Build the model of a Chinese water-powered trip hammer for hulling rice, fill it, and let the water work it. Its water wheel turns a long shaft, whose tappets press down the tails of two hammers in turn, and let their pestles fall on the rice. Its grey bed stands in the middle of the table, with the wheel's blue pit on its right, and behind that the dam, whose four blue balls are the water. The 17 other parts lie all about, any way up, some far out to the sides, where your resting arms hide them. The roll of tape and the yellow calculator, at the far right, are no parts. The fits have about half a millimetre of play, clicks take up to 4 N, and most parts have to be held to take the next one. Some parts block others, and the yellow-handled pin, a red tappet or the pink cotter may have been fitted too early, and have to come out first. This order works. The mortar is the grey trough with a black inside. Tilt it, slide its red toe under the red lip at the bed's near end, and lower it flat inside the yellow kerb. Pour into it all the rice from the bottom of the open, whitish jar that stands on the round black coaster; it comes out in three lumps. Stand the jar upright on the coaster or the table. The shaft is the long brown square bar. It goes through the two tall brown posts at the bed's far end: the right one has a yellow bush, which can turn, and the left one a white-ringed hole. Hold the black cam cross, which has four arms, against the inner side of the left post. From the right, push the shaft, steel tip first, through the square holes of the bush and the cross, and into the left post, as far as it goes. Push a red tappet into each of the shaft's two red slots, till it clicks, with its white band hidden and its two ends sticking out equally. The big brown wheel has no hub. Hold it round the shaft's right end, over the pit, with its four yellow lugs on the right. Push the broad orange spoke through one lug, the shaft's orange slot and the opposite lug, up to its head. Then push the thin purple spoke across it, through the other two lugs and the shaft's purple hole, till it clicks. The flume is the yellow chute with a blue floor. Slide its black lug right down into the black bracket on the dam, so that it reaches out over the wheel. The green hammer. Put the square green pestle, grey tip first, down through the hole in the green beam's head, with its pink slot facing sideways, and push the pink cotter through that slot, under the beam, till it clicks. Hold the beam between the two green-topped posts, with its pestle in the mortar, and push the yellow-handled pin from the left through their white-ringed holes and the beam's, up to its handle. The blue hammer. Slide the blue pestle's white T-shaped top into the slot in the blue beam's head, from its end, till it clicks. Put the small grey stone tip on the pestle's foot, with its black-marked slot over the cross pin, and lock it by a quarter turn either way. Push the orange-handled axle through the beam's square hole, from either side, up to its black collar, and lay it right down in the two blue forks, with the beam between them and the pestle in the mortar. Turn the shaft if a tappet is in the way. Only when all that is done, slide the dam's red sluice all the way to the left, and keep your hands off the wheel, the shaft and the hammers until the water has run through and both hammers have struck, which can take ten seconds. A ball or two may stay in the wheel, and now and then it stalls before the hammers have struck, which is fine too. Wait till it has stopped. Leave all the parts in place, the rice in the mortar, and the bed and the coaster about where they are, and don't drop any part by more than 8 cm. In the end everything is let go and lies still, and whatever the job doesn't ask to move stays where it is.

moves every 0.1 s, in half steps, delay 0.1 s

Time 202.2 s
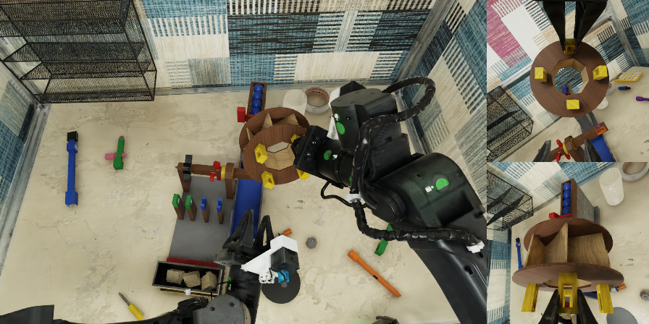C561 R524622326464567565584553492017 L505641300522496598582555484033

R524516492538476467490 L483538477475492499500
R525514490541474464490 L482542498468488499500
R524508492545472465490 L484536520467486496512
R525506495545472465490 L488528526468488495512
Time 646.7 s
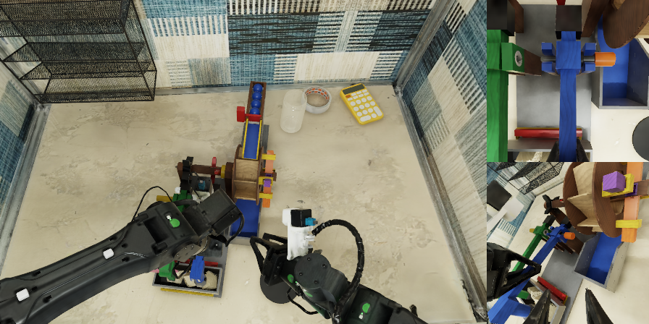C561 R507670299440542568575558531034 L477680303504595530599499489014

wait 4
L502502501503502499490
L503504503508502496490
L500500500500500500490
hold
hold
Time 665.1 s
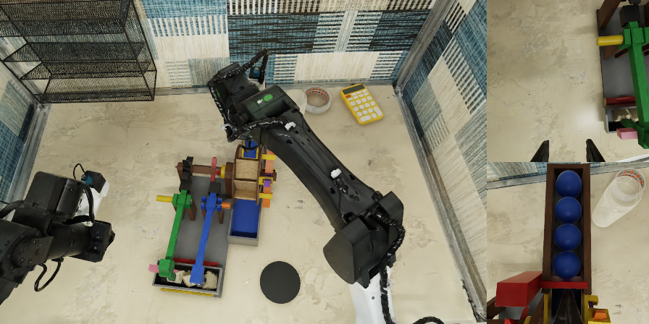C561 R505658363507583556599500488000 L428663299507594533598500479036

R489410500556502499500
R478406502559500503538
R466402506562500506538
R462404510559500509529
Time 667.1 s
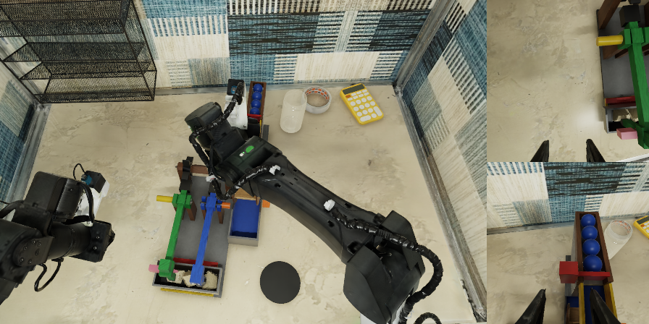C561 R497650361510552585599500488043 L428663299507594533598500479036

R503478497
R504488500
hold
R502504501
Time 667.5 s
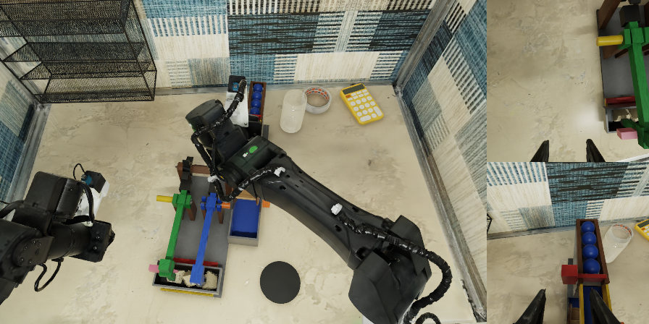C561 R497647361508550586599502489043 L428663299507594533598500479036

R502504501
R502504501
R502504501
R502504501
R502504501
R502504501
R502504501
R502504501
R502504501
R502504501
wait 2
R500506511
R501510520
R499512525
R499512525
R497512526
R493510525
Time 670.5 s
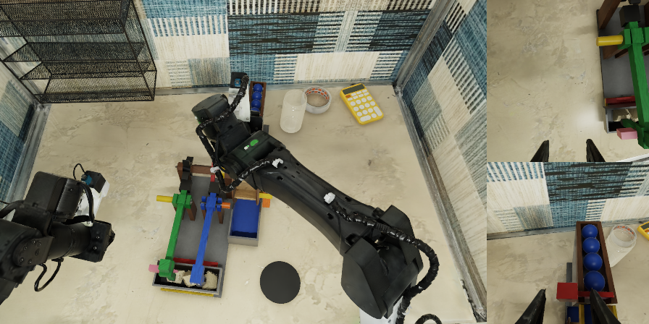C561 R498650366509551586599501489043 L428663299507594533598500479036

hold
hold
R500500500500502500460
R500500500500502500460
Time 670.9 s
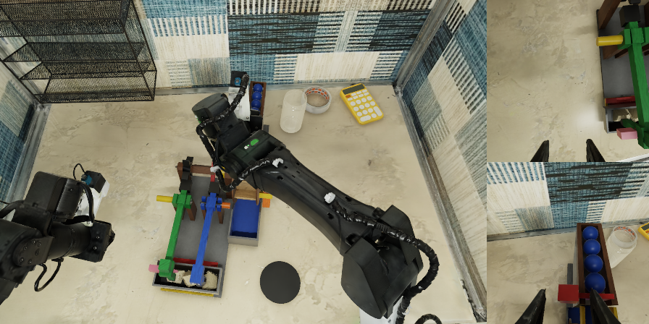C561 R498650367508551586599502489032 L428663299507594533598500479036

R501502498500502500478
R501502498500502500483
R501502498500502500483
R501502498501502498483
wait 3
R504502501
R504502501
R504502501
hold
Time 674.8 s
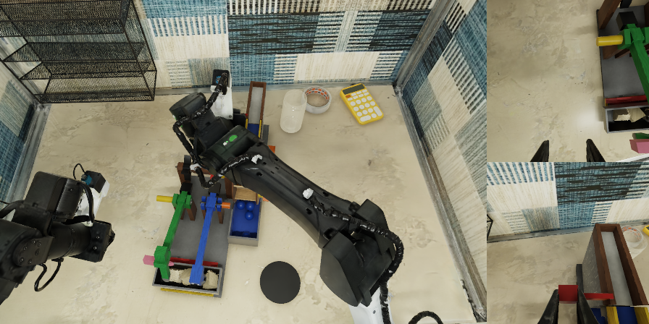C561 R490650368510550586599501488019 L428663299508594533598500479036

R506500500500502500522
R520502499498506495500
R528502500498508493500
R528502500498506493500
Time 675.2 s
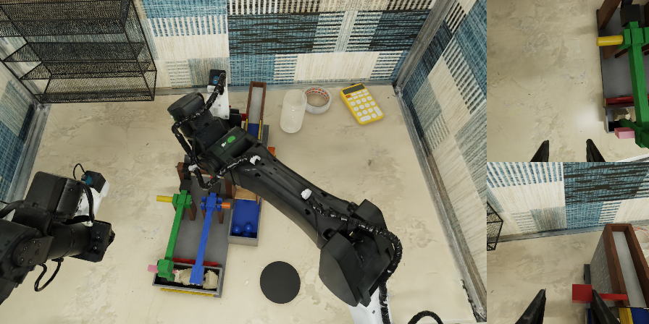C561 R487650368505550586600504491043 L428663299508594533598500479036

R526502499498506493500
R522502498498506493500
R518496481498506493500
R514490469498506495500
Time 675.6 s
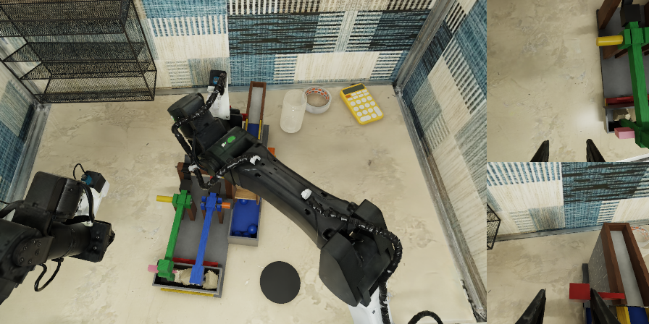C561 R488650368507551586599502490043 L428663299508594533598500479036

R509484463
R508478467
R499460457
R495446451505498504500
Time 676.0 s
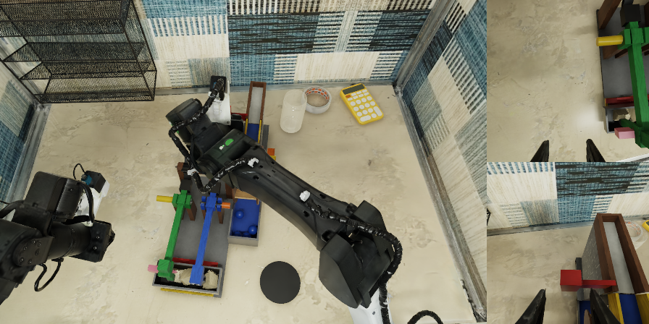C561 R489652365511553584599498488043 L428663299508594533598500479036

R498446459507498505500
R502454473506498507500
R509468486505500504500
R508478490
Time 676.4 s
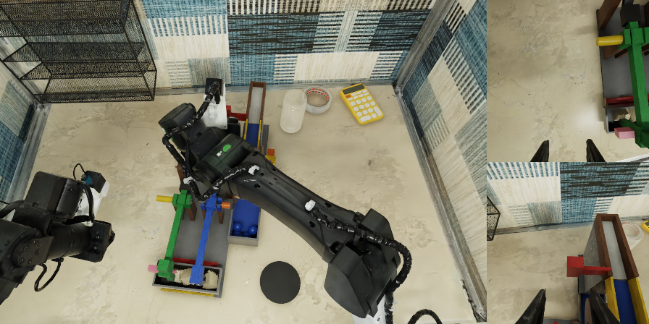C561 R487648360509552585599499489043 L428663299508594533598500479036

R507482492
R507480492
R507480494
R506482496
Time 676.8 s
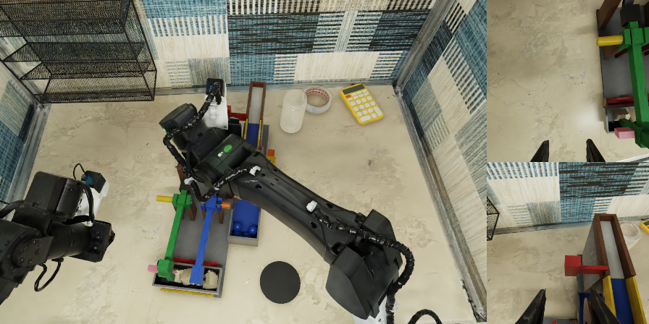C561 R488647359510552585599499489043 L428663299508594533598500479036

R503488497
hold
R497504501
R497504501
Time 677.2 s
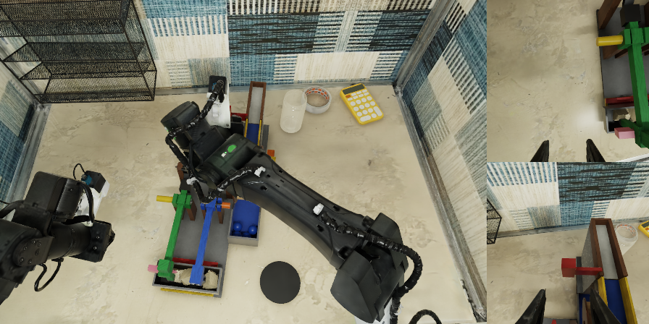C561 R489645359509550586599501489043 L428663299508594533598500479036

R497504501
R497504501
R497504501
R497504501
R497504501
R497504501
R497504501
R497504501
R497504501
R497502501
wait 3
R521508482489494500500
R545512465481486499500
R547510464481484499500
R560488458482484502500
R565476456482484504500
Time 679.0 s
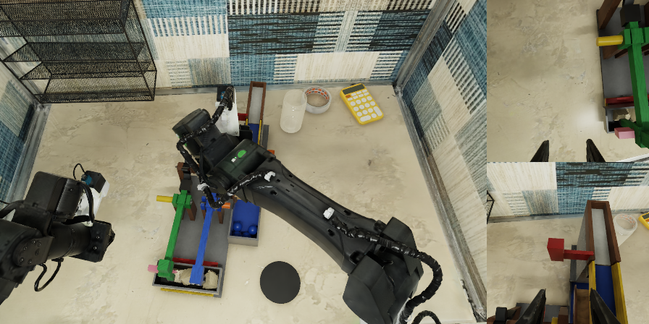C561 R494649355507557582600498493043 L428663299508594533598500479036

R574486444478482501500
R558494453479482499500
R557500451480482497500
R559504449478480496500
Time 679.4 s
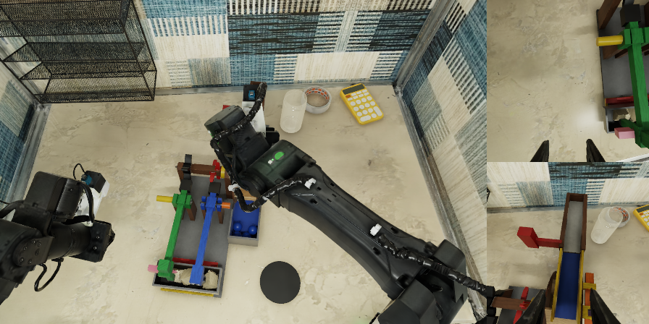C561 R504646349502563578600500498043 L428663299508594533598500479036

R573508442476480495500
R558500453482482498500
R555500450481482499500
R555510448479480499500
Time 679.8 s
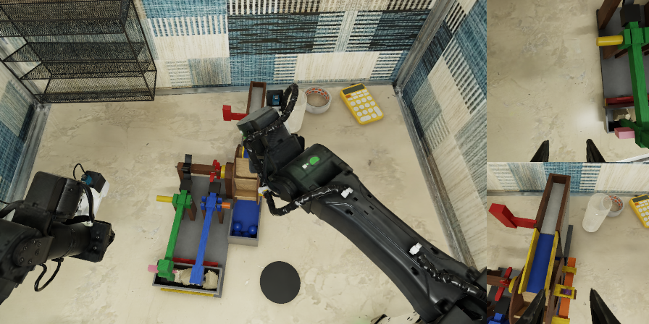C561 R515646343498570572600499503043 L428663299508594533598500479036

R569520440475478497500
R552514451482482498500
R548514450483480500500
R549522448481478499500
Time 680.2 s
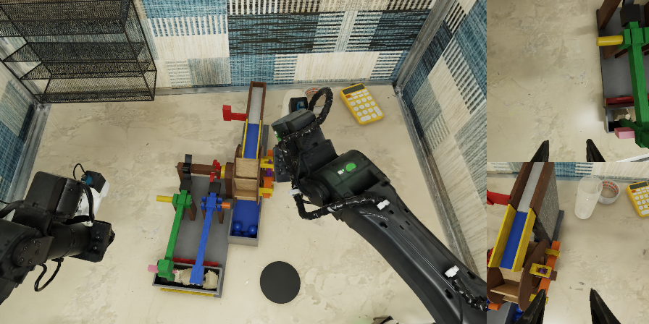C561 R525648337496575566600499508043 L428663299508594533598500479036

R563532440477476498500
R548522452484480498500
R544518450483480500500
R543520452483480500500
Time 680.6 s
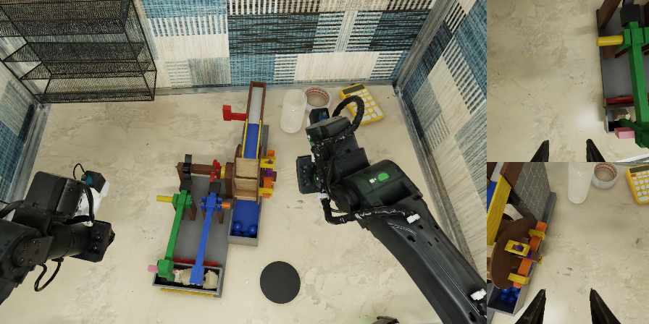C561 R535651331493580559599499513043 L428663299508594533598500479036

R549524448483480500500
R546522451483482500500
R521514461489482502500
R516510470490486503500
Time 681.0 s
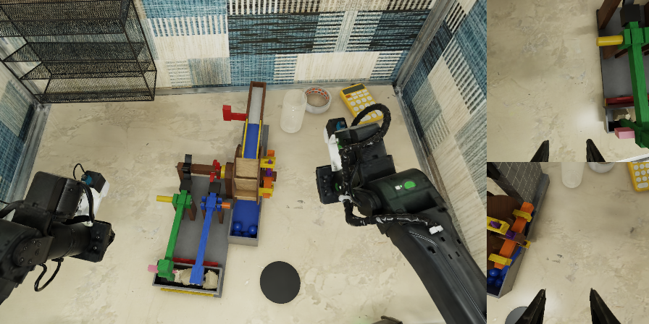C561 R544654326492584553599499516043 L428663299508594533598500479036

R517510472492490504500
R522508474493494502500
R520506475495494502500
R515504478495494502500
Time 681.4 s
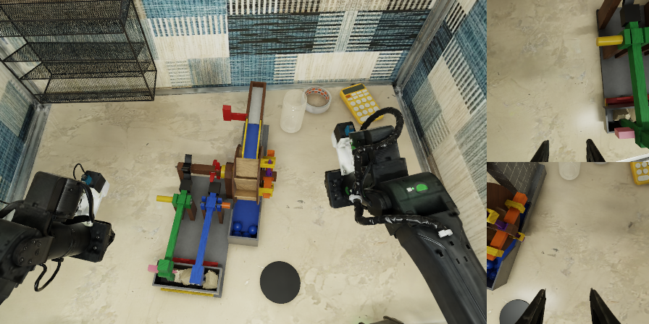C561 R548656325491586551598500518043 L428663299508594533598500479036

R512506479495496502500
R511506481495496502500
R512506479495496502500
R510504480495496502500
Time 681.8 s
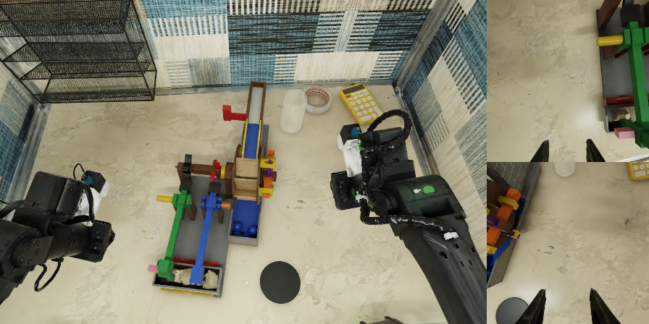C561 R551656324492586550599500517043 L428663299508594533598500479036

R502502482497494503500
R497500484497494503500
R495502483497494503500
R497500484497494503500
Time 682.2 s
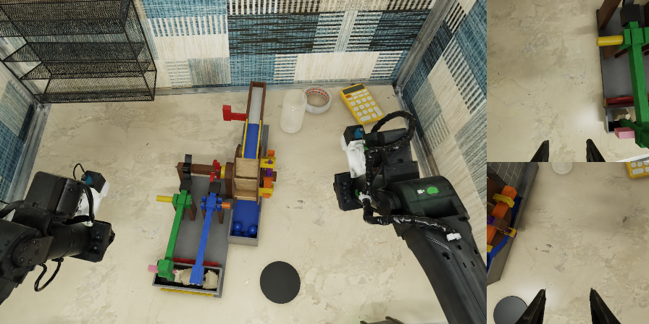C561 R552656323492586550599499516043 L428663299508594533598500479036

R497500486497494503500
R496500488497496503500
R496502492
R498502495
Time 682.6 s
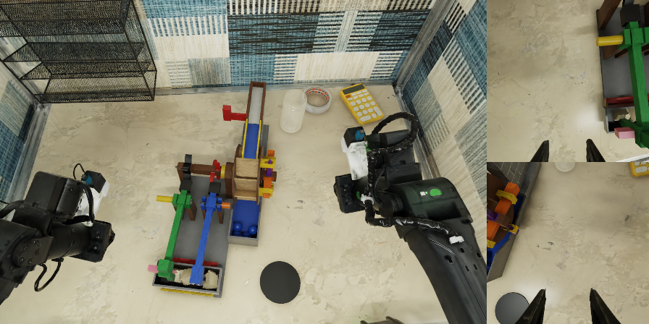C561 R552656322491587549598501518043 L428663299508594533598500479036

hold
hold
hold
hold
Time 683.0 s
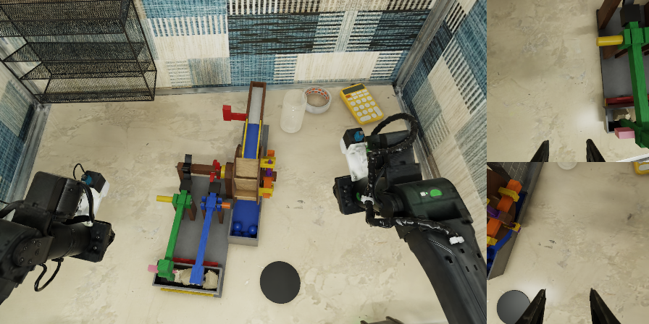C561 R551657321490587548598501519043 L428663299508594533598500479036

hold
hold
hold
hold
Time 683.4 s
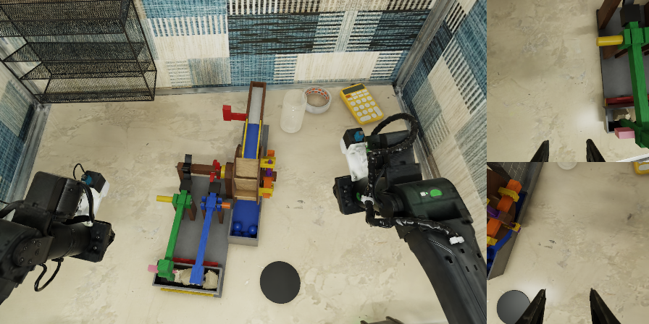C561 R551657321490587548598501519043 L428663299508594533598500479036

hold
hold
hold
hold
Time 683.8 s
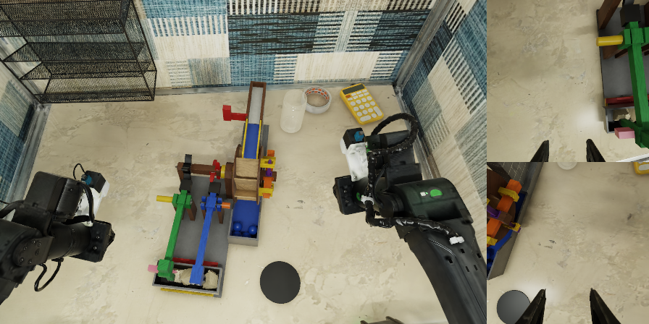C561 R551657321490587548598501519043 L428663299508594533598500479036

hold
hold
hold
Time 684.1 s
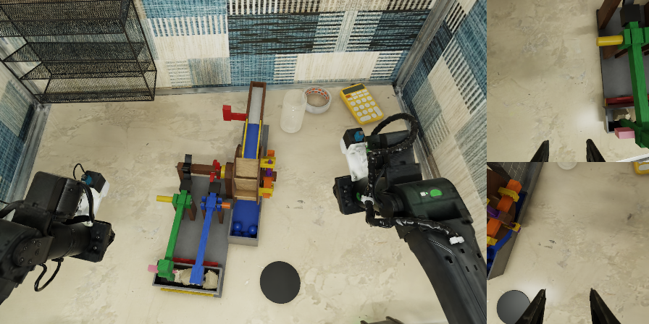C561 R551657321490587548598501519043 L428663299508594533598500479036

hold
hold
hold
hold
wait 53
done
